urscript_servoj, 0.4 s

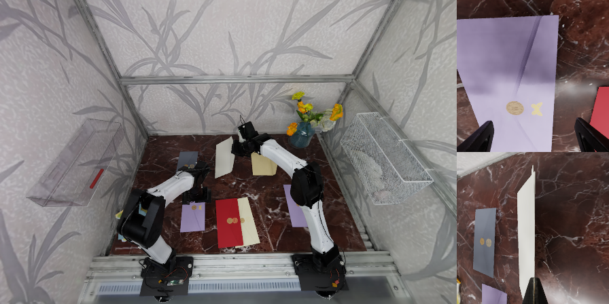R joints 31 132 120 -41 -10 38, 494 24 132, 42 46 -78, 4 -87 -49, 1. L joints -23 94 59 -54 -1 -26, 260 198 48, 3 1 -100, 5 -100 -1, 84. Camera -120 60 886, 63 -1 -78, -2 -100 0
servoj([0.5429, 2.2999, 2.0869, -0.7182, -0.1776, 0.6625]) # right
rq_move(251) # right
servoj([-0.3955, 1.6406, 1.0348, -0.9356, -0.0231, -0.4525]) # left
rq_move(28) # left

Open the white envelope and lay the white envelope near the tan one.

servoj([0.4963, 2.4047, 2.0505, -0.5824, -0.2509, 0.6945]) # right
rq_move(255) # right
servoj([-0.3874, 1.6300, 1.0252, -0.9767, -0.0125, -0.4439]) # left
rq_move(26) # left
